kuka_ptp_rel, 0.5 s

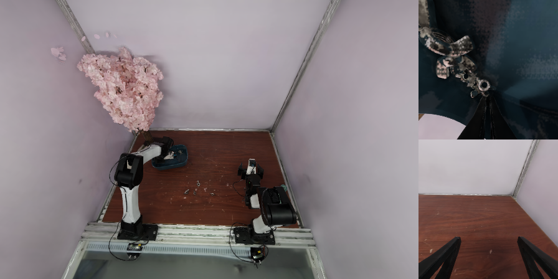R joints 3 89 11 68 10 -1, 363 -318 111, 97 -13 -22, -12 -99 7, 93. L joints -11 124 87 -41 -36 67, 451 316 36, 26 53 -81, -91 -15 -39, 8. Camera -101 -86 930, 63 3 -77, 3 -100 -1

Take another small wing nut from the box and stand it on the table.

L: PTP_REL {A1 -0.01, A2 -0.34, A3 2.71, A4 -3.62, A5 0.07, A6 -0.58}
L: GRIP(0.0)
